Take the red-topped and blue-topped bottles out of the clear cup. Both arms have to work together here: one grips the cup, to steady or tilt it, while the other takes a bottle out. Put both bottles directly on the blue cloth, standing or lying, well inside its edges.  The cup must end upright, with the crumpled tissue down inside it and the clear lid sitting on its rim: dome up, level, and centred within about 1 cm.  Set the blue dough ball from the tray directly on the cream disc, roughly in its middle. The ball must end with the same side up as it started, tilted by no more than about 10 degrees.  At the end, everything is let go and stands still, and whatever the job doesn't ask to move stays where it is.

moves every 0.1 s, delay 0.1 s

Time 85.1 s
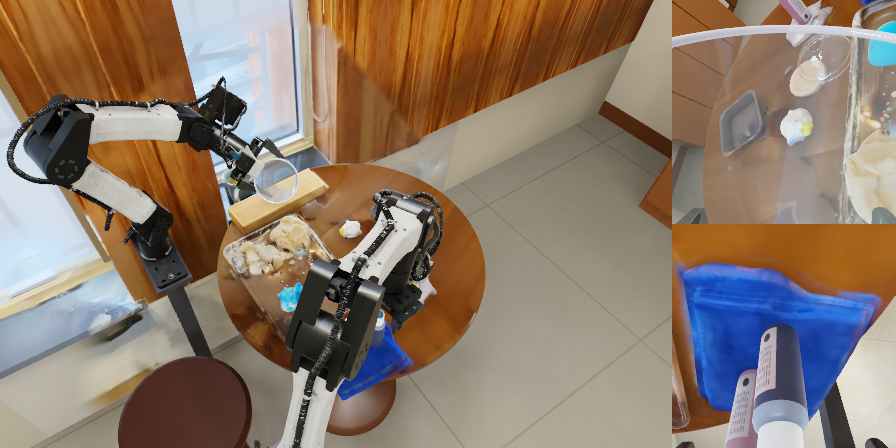C550 R520713370487598487568499427079 L471699447582548470444560443077

hold
hold
hold
hold
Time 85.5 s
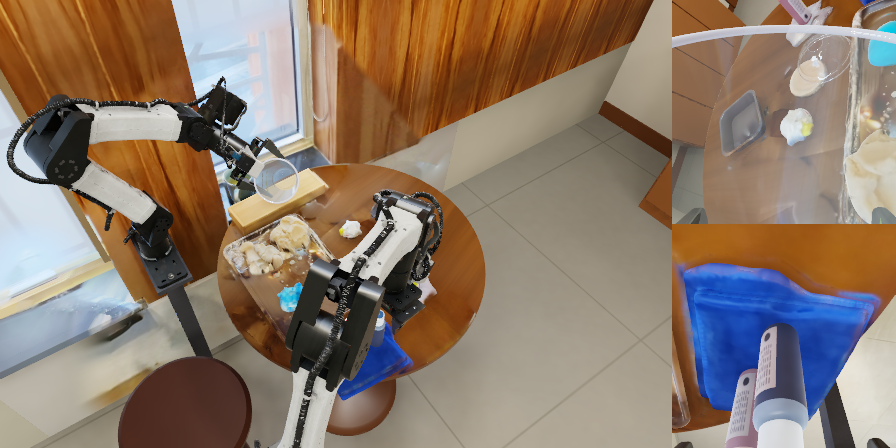C550 R520713370487598487568499427080 L471699447582548470444560443077

hold
R501488500502500497500
R501475500504500495500
R498464513511494491500
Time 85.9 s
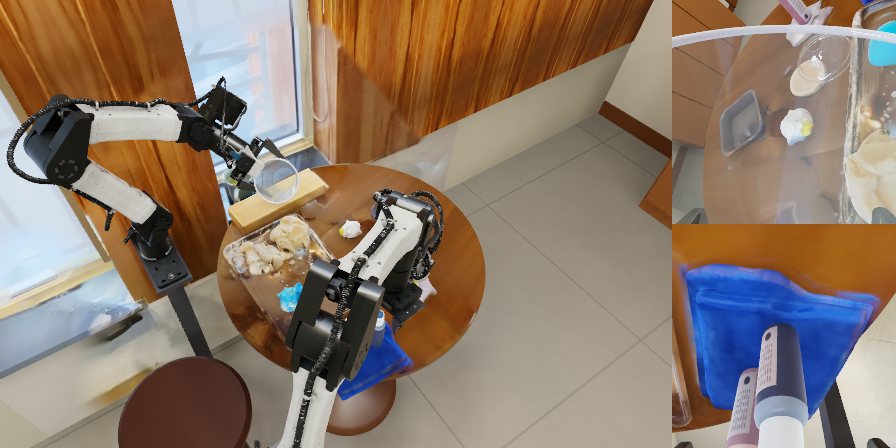C550 R520711371488598487568499427080 L471699447582548470444560443077

R495455525518487488500
R492460539523480485500
R491471550526473484500
R493483559527470484500
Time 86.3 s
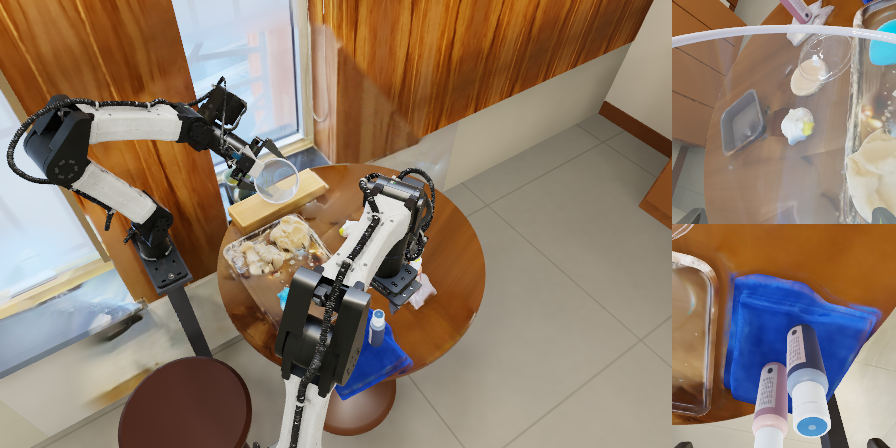C550 R517702378496600501578504438080 L471699447583548471444561443077

R497489565529469484500
R496494572530470483500
R493498580531470483500
R491504588530474485500
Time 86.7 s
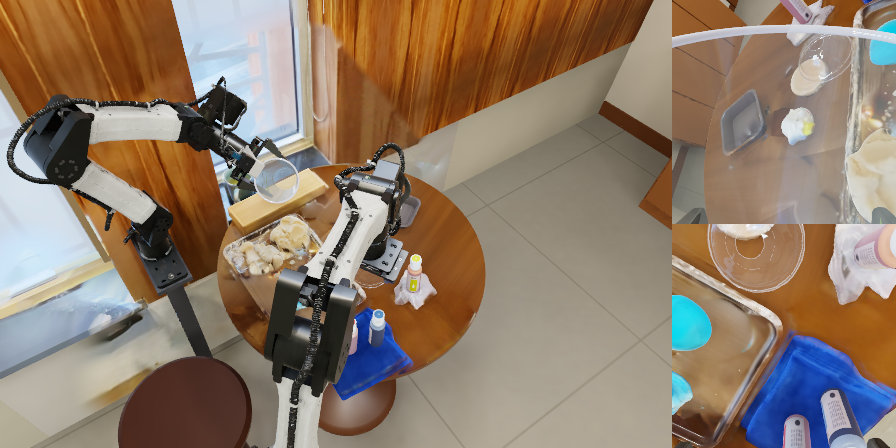C550 R514703391502598518592505460080 L471699447583548471444561443077

R490512594528479487500
R490527594522486490500
R490533595519492492500
R491524588519496493500
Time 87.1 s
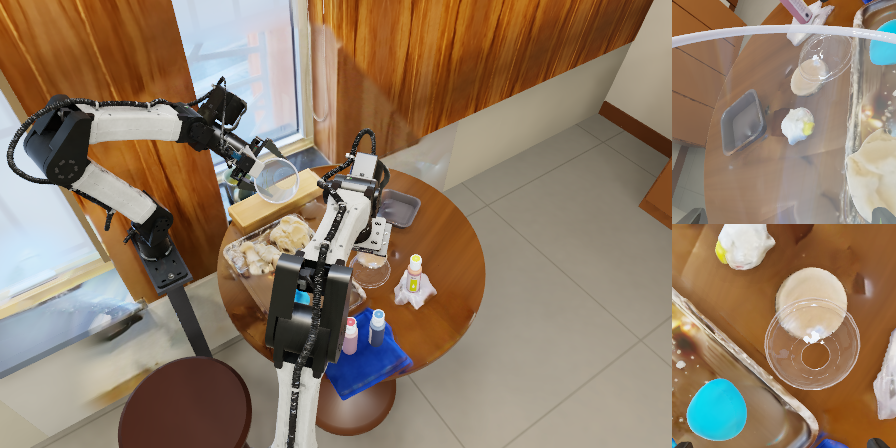C550 R510712413504594534598503480080 L471699447583548471444561443077

R493515580519498494500
R496505565517500495500
R498501554515502496500
R500497538513502496500
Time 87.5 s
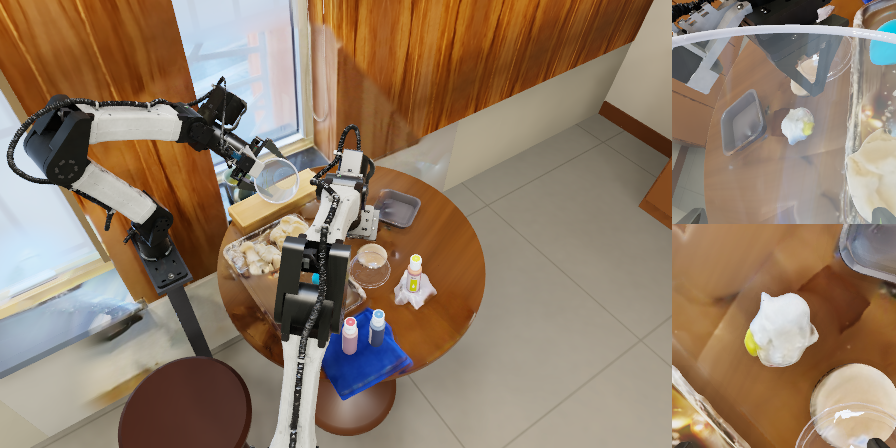C550 R507722432505591542599502485080 L471699447583548471444561443076

R500494528511502497500
R500492522510502497500
R501493521510502497500
R500492521510501497500
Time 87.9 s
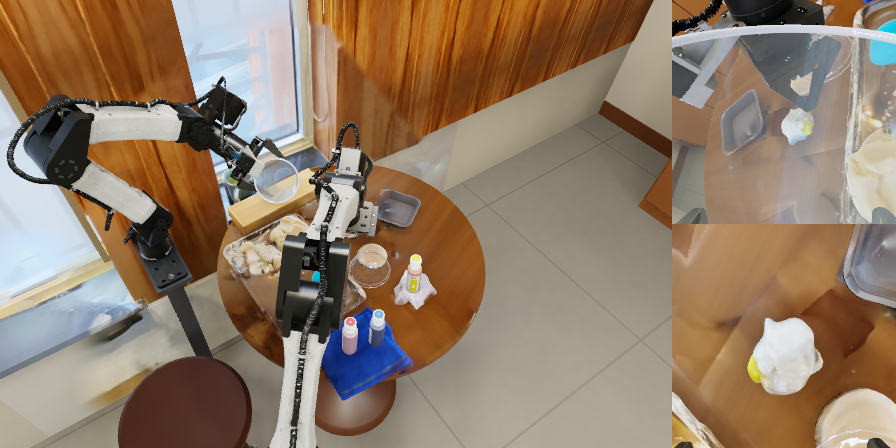C550 R507722434506590543599501484080 L471699447583548471444561443077

R500493520509501497500
R500494518508501498500
R501496515507501498500
R502496511505501499500
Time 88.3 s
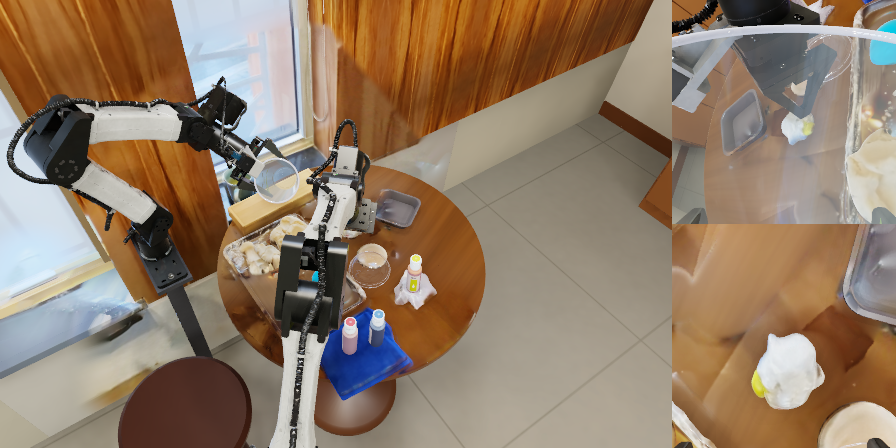C550 R507721437508588548599500483080 L471699447583548471444561443077

R502496508504501499500
R501498504
R501499502
hold
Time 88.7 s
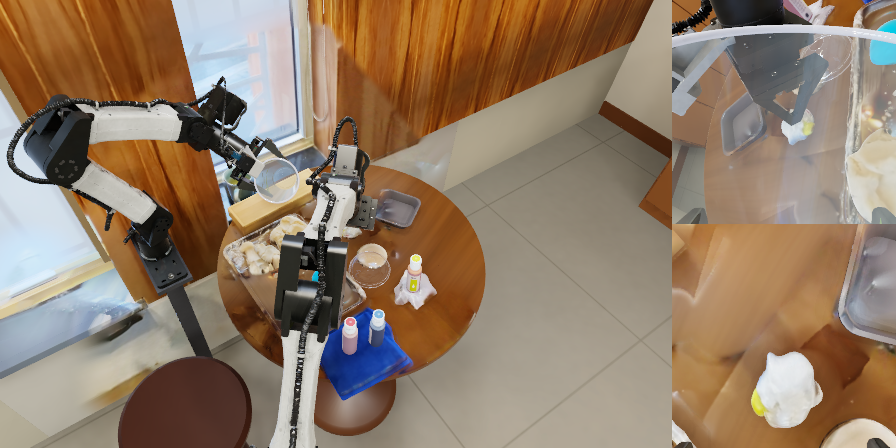C550 R507720439509586551598500482080 L471699447583548471444561443077

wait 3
R500508501
R501515504
R503526507
R504532509
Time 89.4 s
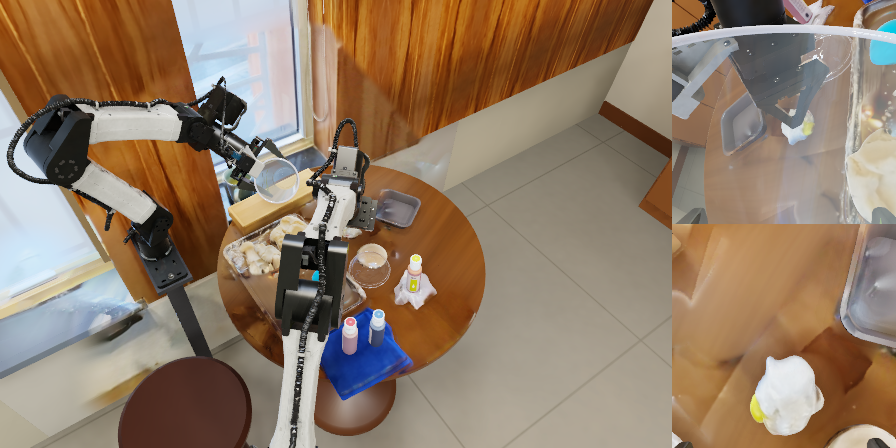C550 R507724440509586550598500482080 L471699447583548471444561443076

R504529510
R505524509
R505515509
R505510508
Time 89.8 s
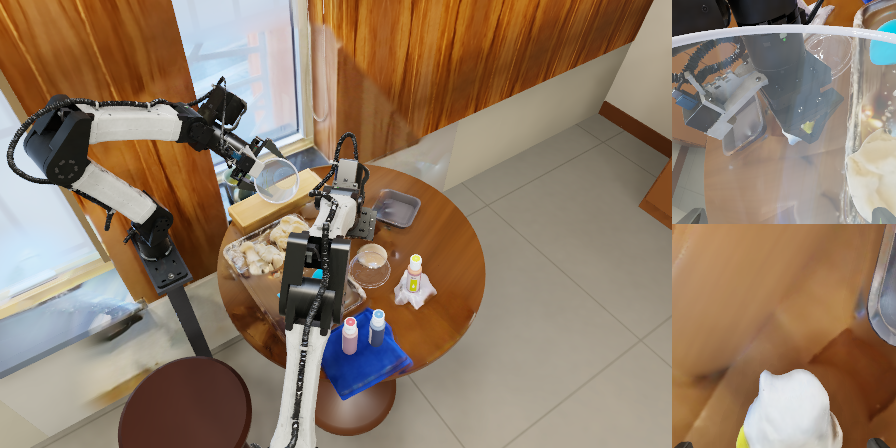C550 R508735442509587549598500482080 L471699447583548471444561443077

R505506507
R505505507
R505502505
R504500504
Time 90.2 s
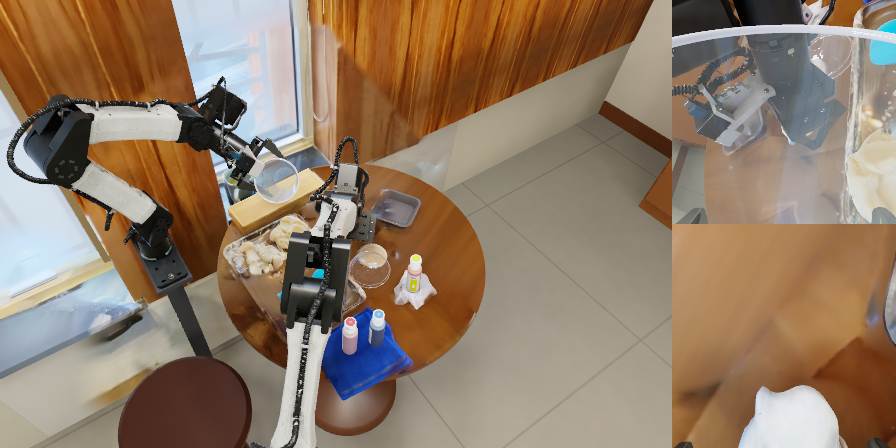C550 R508737443509586549598500482080 L471699447583548471444561443077

R504497502
R503497502
R504497502
R503497502
R502498502
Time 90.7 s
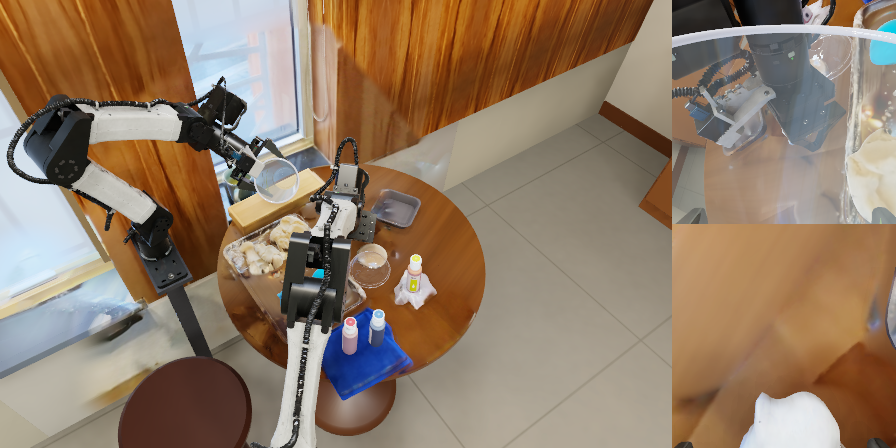C550 R508737444509586550598500482080 L471699447583548471444561443077

R502499501
hold
hold
hold
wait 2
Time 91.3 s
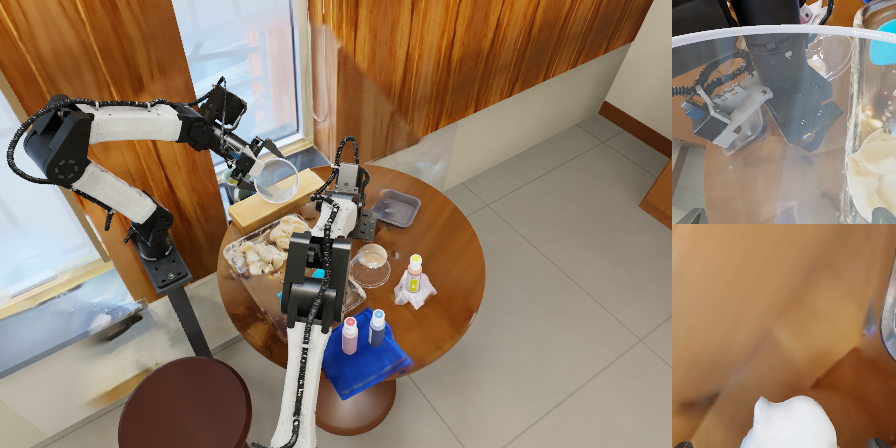C550 R509737444509586551598500482080 L471699447583548471444561443077

hold
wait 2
R500500500500500500495
R500500500500500500495
R500500500500500500494
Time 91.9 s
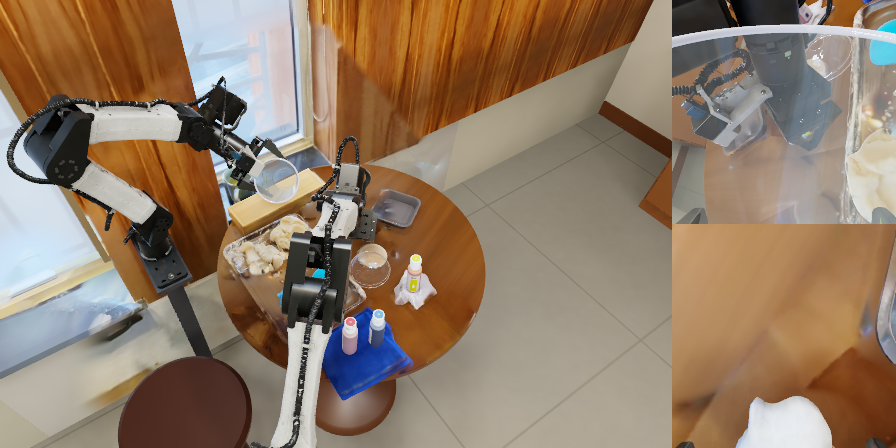C550 R509737444509586551598500482077 L471699447583548471444561443077

R500500500500500500494
R500500500500500500494
R500500500500500500494
R500500500500500500494
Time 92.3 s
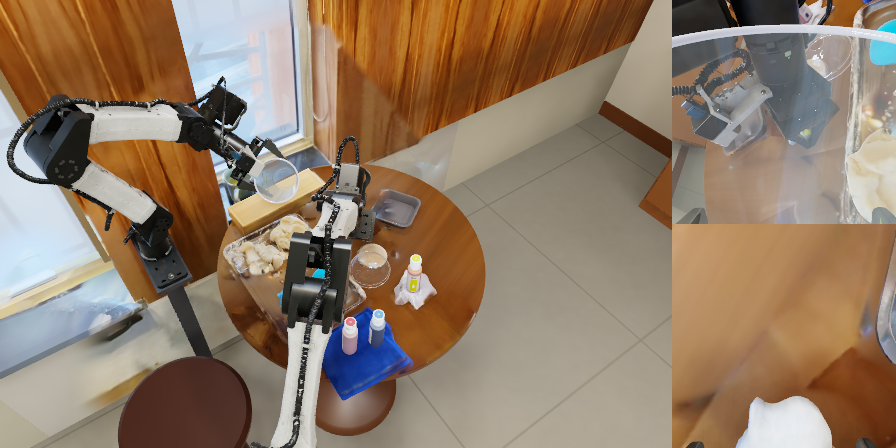C550 R509737444509586551598500482068 L471699447583548471444561443076

R500500500500500500494
R500500500500500500494
R500500500500500500494
R499500500500500500494
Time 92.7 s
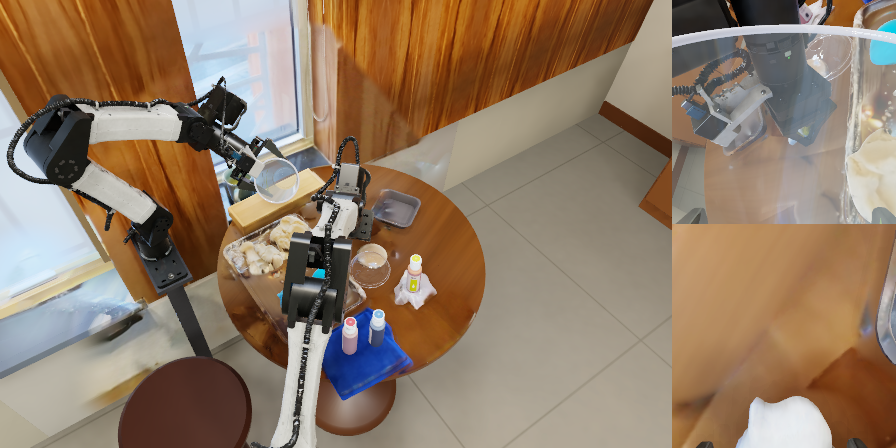C550 R509737444509586551598500482060 L471699447583548471444561443077

R500500500500500500494
R500500500500500500494
R500500500500500500494
R500500500500500500494
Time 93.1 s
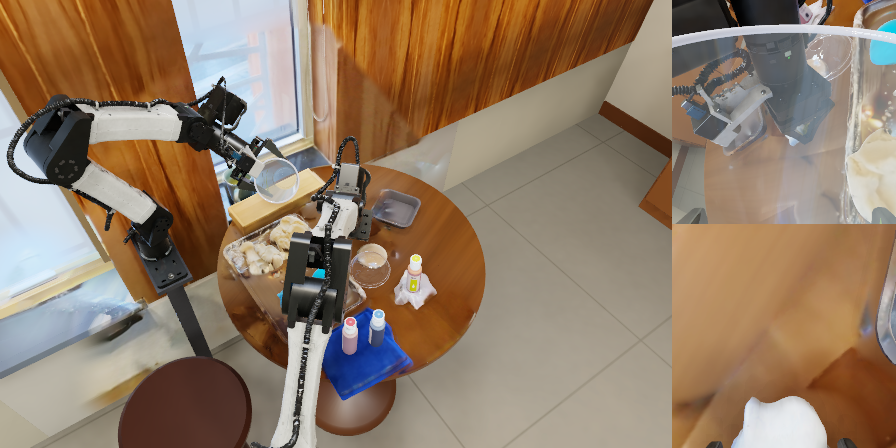C550 R509737444509586551598500482051 L471699447583548471444561443076

R500500500500500500494
R500500500500500500494
R500500500500500500495
R500500500500500500507
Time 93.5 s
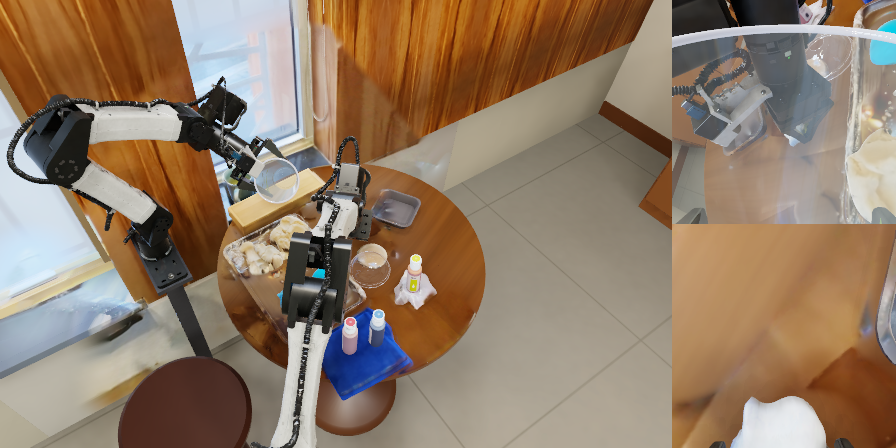C550 R509737444509586551598500482050 L471699447583548471444561443077

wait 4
R499488497
R499477494
R496452487
R494428480501499499500
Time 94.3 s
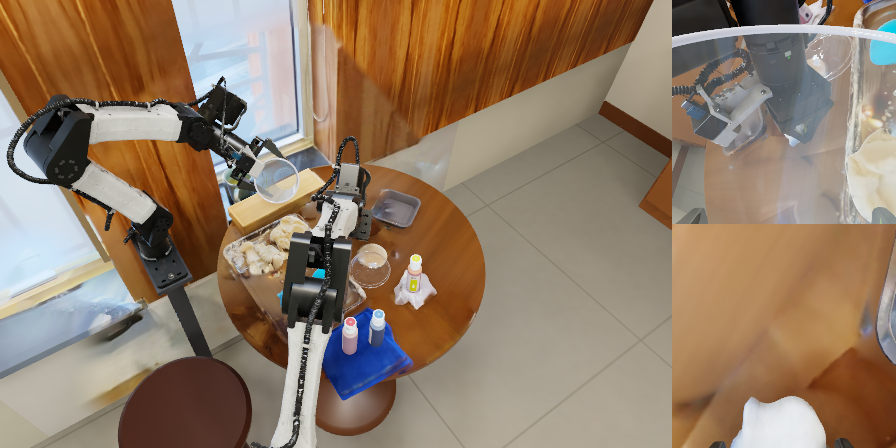C550 R509737444509586550598500482050 L471699447583548471444561443077

R484410473504493496500
R475399471508487492500
R464409465510481489500
R454429461509476486500
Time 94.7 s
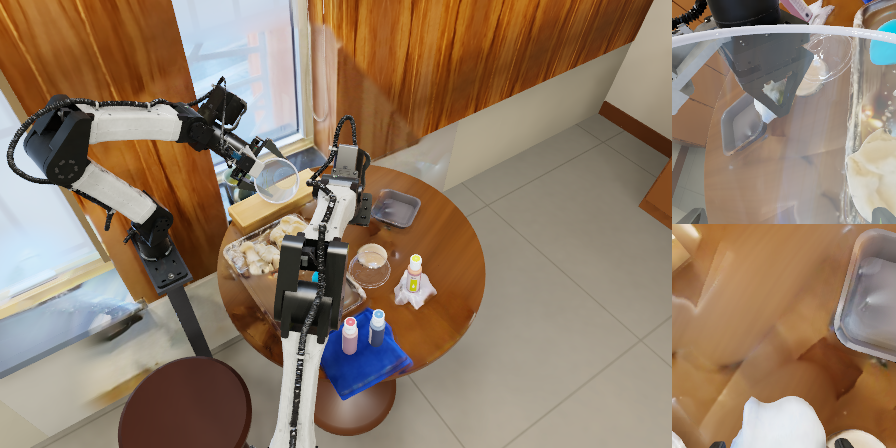C550 R507715439510582556599496488050 L471699447583548471444561443077

R447442460509472484500
R447441464512470482500
R447432470514471482500
R445425474516473483500
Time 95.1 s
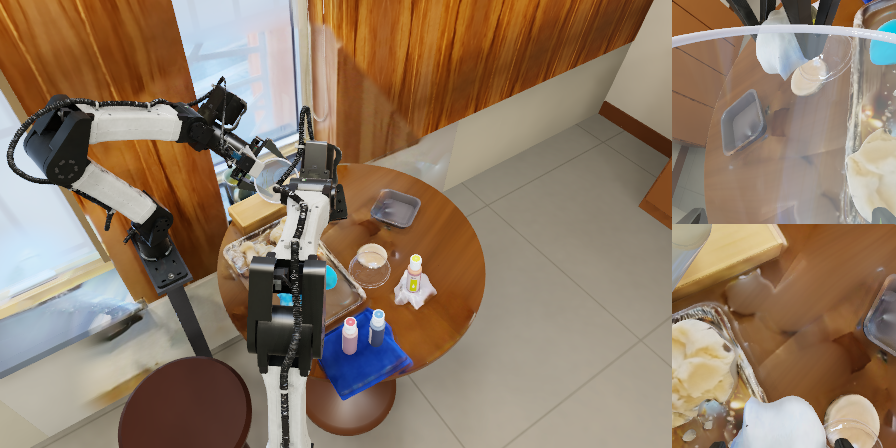C550 R490697427504577564596481518050 L471699447583548471444561443077

R448434484514480488500
R453450488509488491500
R463467494504493495500
R475474495502498497500
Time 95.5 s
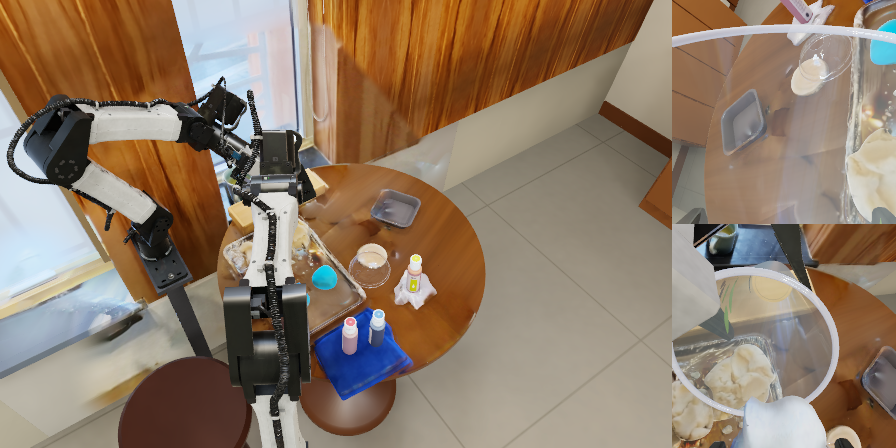C550 R475682425498569572590469532050 L471699447583548471445561443077

R490484494
R498497492498502498500
R500504491496502499500
R499503492497502499500
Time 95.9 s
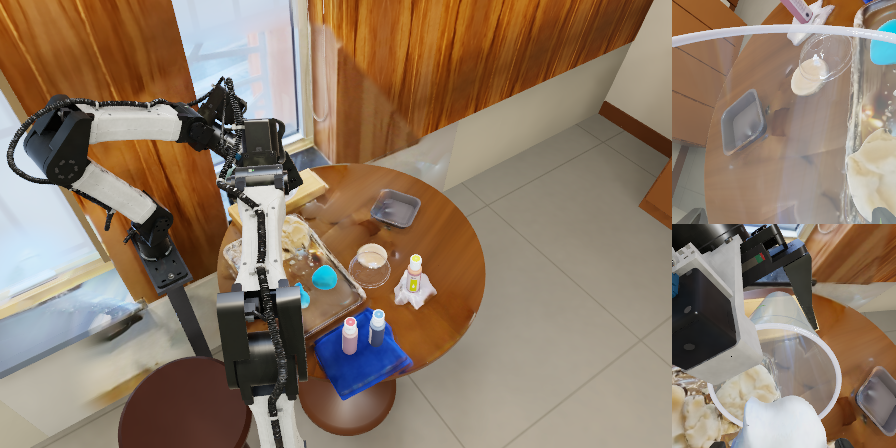C550 R471676426497566575588467533050 L471699447583548471445561443077

R498503492497501499500
R498502493
R498501494
R499500495
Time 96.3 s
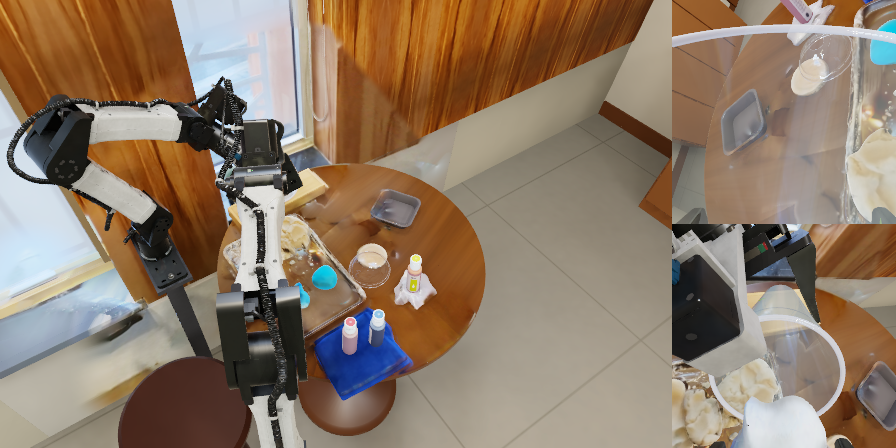C550 R471677425498568573588466533050 L471699447583548471445561443077

R500498497
R500497498
R500497499
R499496499
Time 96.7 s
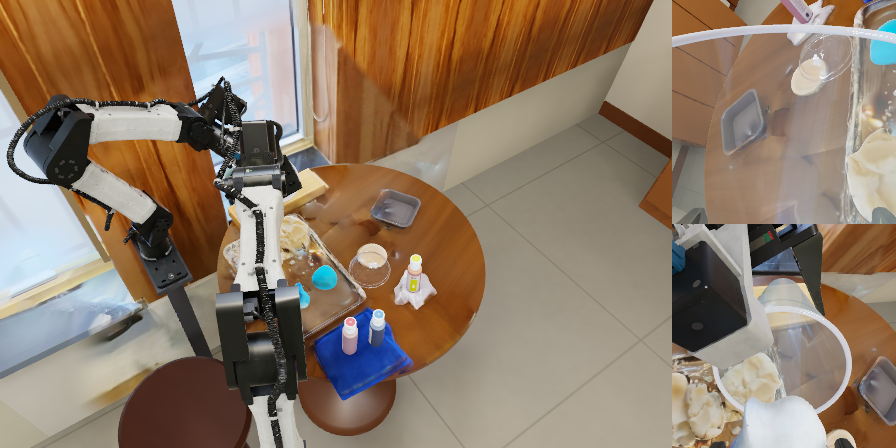C550 R471678424499569572588467533050 L471699447583548471445561443077

R500496499
R500496499
R500497499
R500496499
R500497499
R500497499
R500496502501495496500
R500496504501490492500
R500496506502485489500
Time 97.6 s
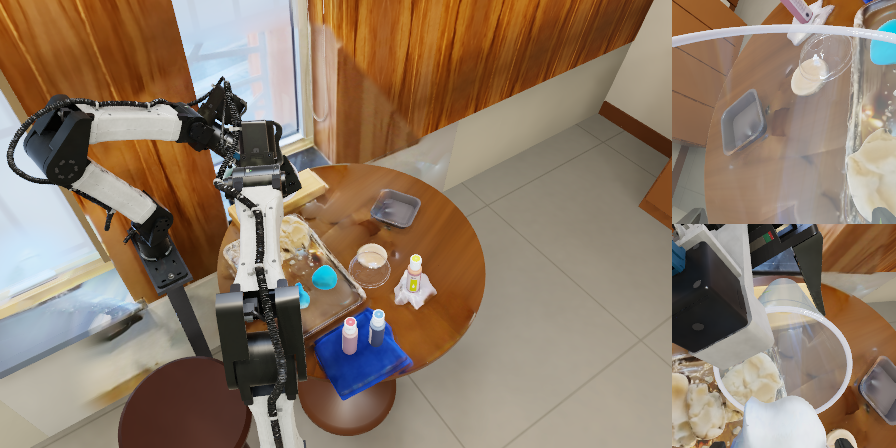C550 R471678424499569572587465534050 L471699447583548471445561443076

R500495508502482486500
R499501512501485489500
R498506517501489493500
R498516519499493497500
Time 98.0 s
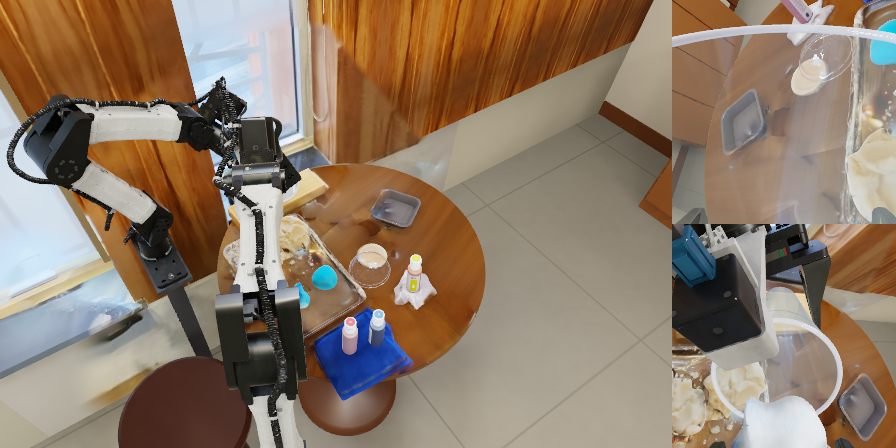C550 R470674425498567575578455543050 L471699447583548471445561443076

R498525522498495498500
R499527523498496499500
R499523523499496500500
R499516523501496501500
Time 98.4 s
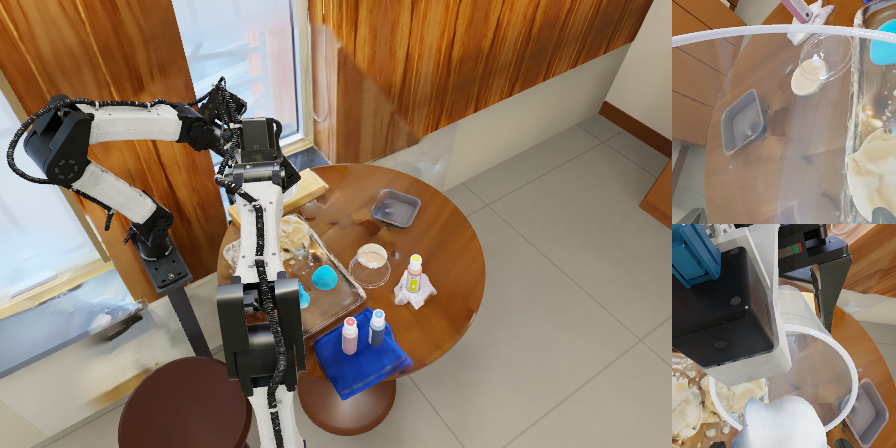C550 R470680428498570572577455546050 L471699447583548471445561443076

R500513522503496501500
R500513521503497501500
R500514519502497501500
R500517518501497501500
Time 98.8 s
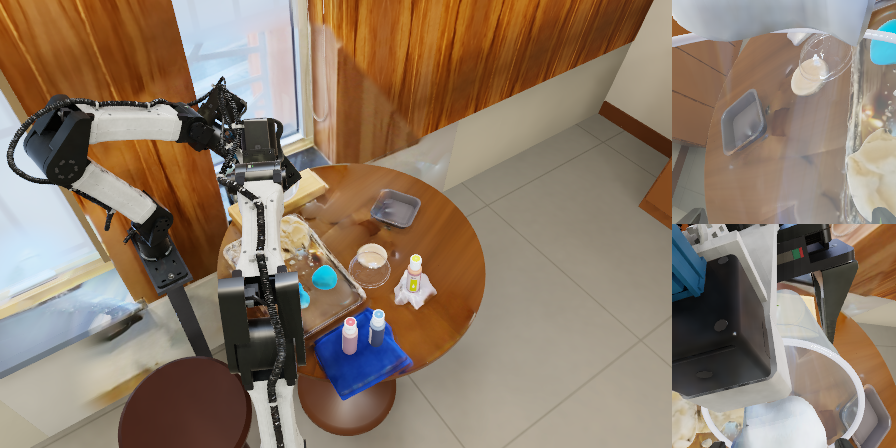C550 R470681431498569573577455545050 L471699447583548471445561443076

R500519517500497500500
R501516515501497500500
R501514513501497501500
R501512512501497501500
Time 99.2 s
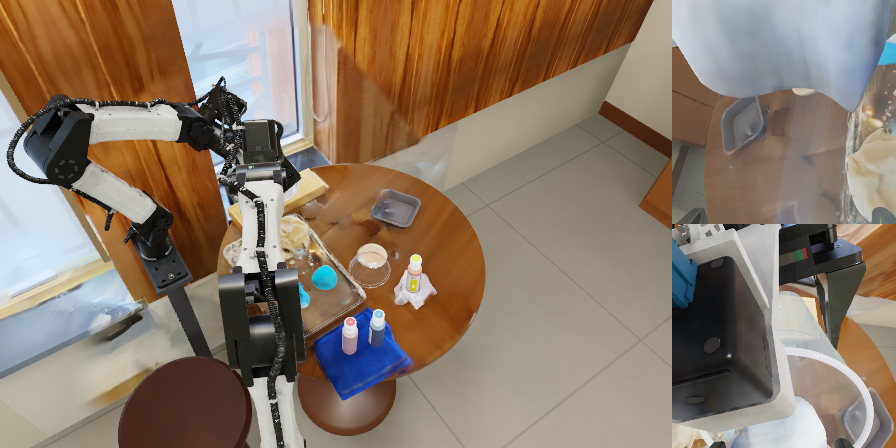C550 R470683432498568573577455545050 L471699447583548471445561443076

R501513511500497500500
R501514511500497500500
R501514510500497500500
R501513509
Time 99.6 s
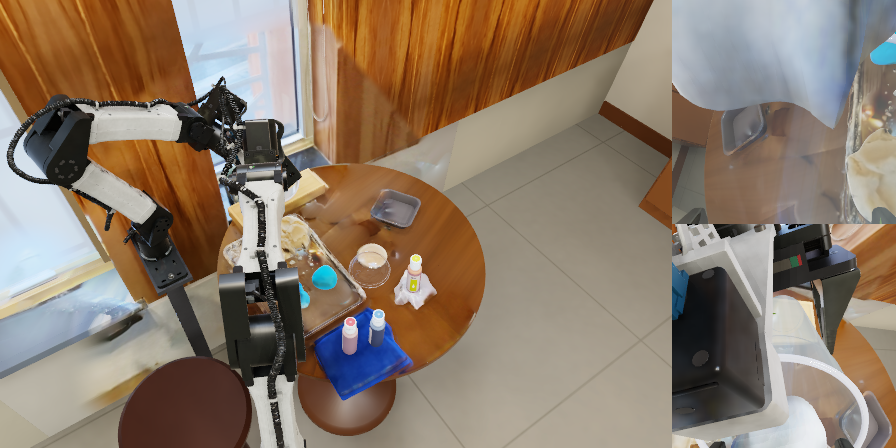C550 R470683433497568573577454545050 L471699447583548471445561443076

R500510506
R499506502
R498502500
hold
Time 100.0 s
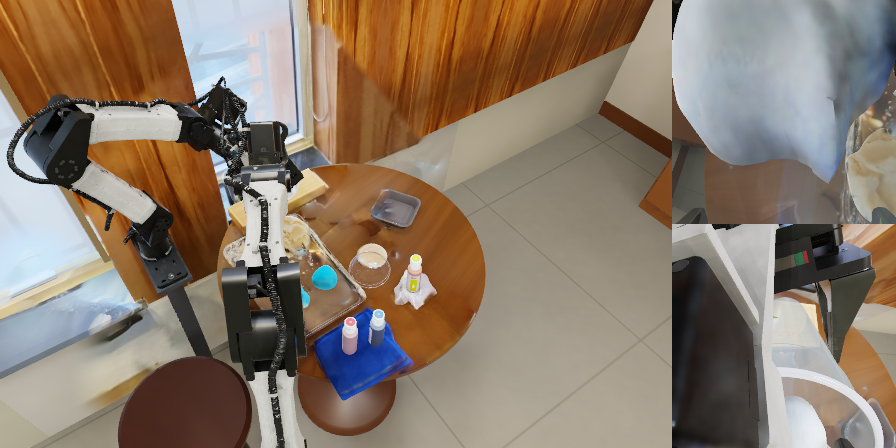C550 R470686435495568574576454547050 L471699447583548471445561443076

R500502499
R500503498
R500502499
R500502499
hold
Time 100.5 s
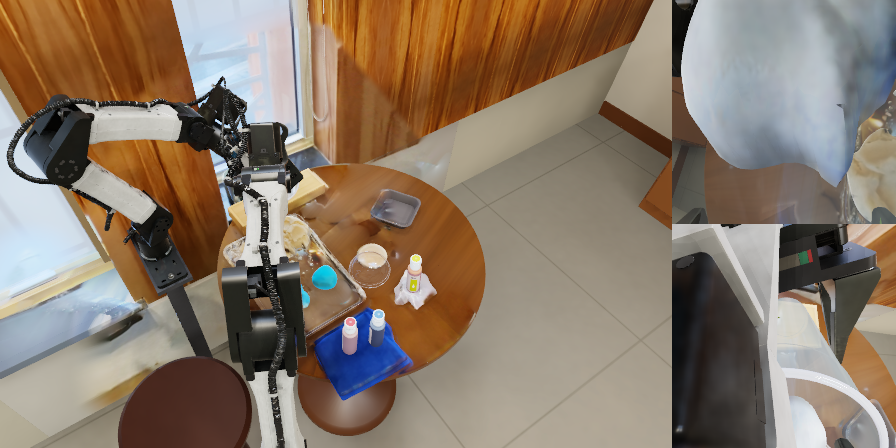C550 R470686435495568573576455547050 L471699447583548471445561443076

hold
R500500499499500500514
R500500499499500500507
hold
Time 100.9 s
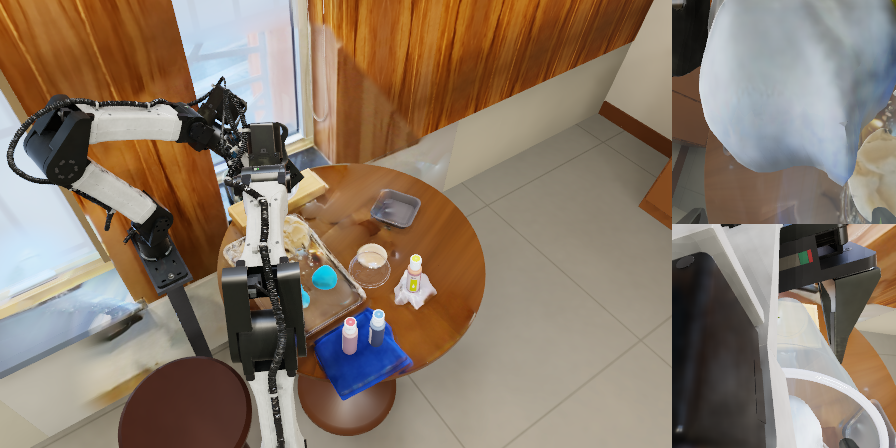C550 R470686435495568573576455547057 L471699447583548471445561443076

hold
hold
hold
hold
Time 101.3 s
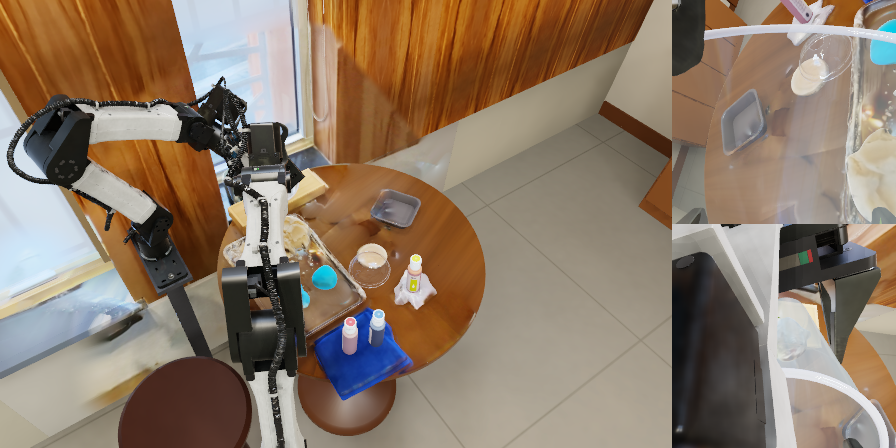C550 R470686435495568573576455547058 L471699447583548471445561443076

hold
hold
R500490491
R500481482
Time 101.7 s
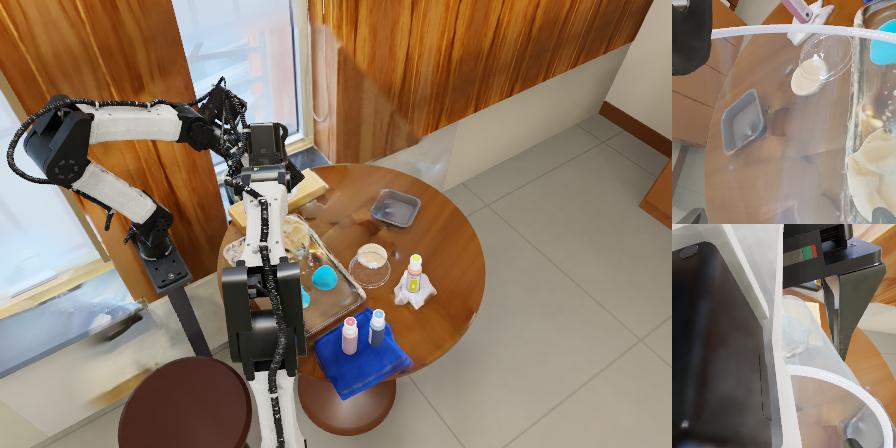C550 R470687434495569572576455548058 L471699447583548471445561443076

R507470458501505504500
R514459436502511508500
R526461417503520515500
R536467414504528520500
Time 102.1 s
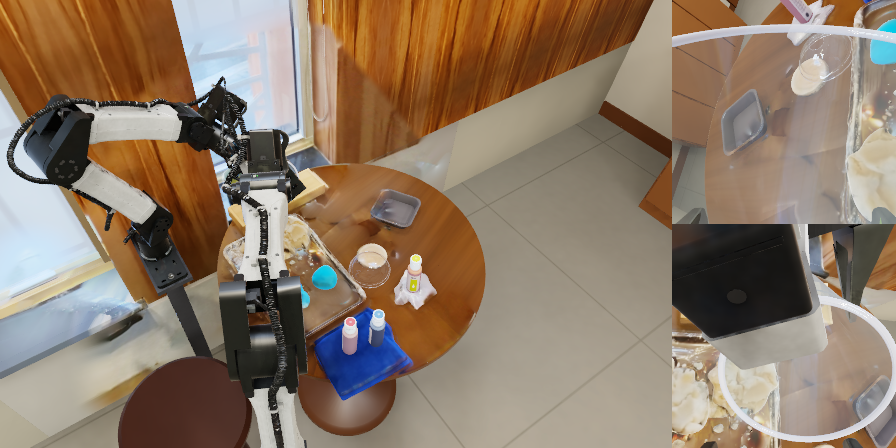C550 R472681419496570571580460544057 L471699447583548471444561443076

R543483415503535523500 L503500501497497499490
R544496417500537525500 L506501503494495498490
R541501419499537525500 L511502506488490496490
R541500419499537525500 L515505507483487494490
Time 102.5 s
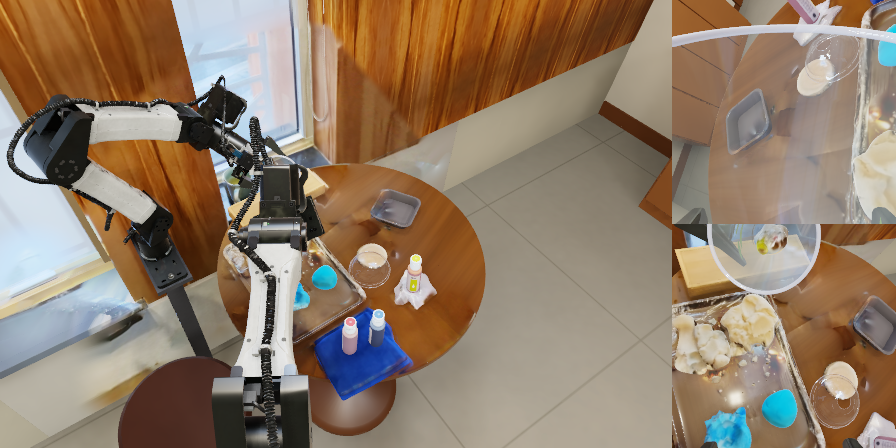C550 R484677393503569572597480515057 L473698449585545473448560439076

R533500432500531521500 L519506508478485493490
R525502445500525517500 L522502510476483491490
R513506466499516511500 L524497512476482490490
R505509481498509508500 L525494513477480489490
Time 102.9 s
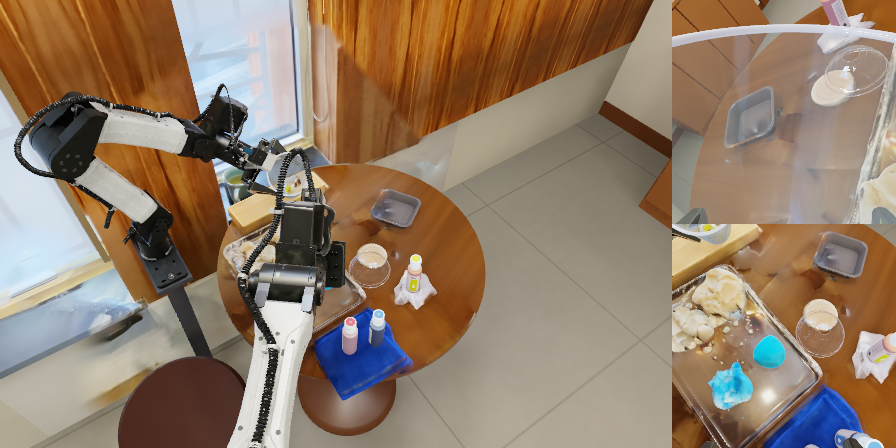C550 R494674376512569572599496487057 L478702450590536476461546420076

R500508489498504505500 L525493515477479488490
R500506492499503503500 L524492517477478487490
R500505493500502502500 L524491519478477487490
R501505493 L523487520478477486490
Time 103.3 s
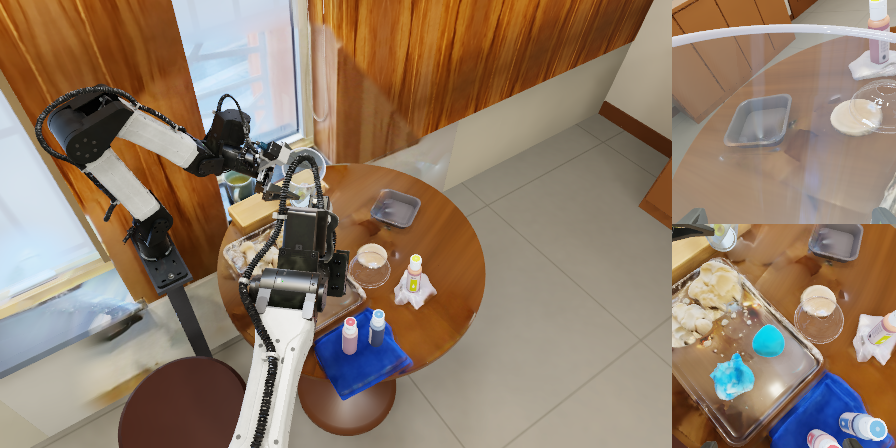C550 R494676375512570570599498485057 L484704452595528484476529407076

R501502494 L523486520479476485490
R501498497 L521487521478476485490
R500497499 L515499518483479487490
L509509517487483488490
